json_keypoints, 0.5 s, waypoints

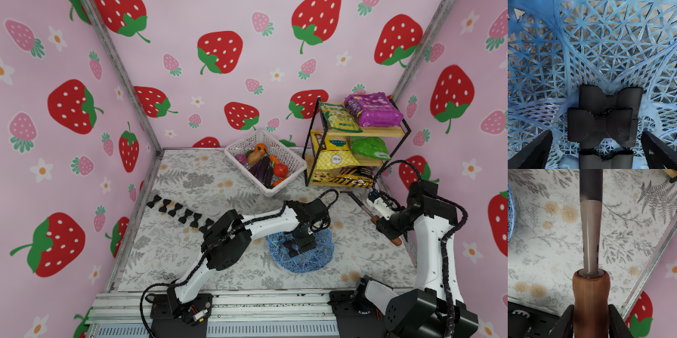R 196 -381 179, 30 -1 -95, 44 -88 15, 30. L 218 -132 38, 8 -22 -97, -93 -36 0, 82. Camera -123 58 885, 63 -1 -77, -2 -100 0
{"right": {"points": [159.8, -379.8, 293.3, 185.2, -359.2, 175.2, 207.2, -403.1, 182.7]}, "left": {"points": [207.7, -105.2, 154.1, 170.6, -150.1, 37.6, 265.2, -113.5, 37.4]}}

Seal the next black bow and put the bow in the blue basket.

{"right": {"points": [159.9, -379.7, 293.3, 189.3, -367.1, 176.6, 203.2, -395.0, 181.3]}, "left": {"points": [204.9, -95.0, 173.1, 163.8, -134.1, 55.7, 259.7, -99.5, 54.8]}}
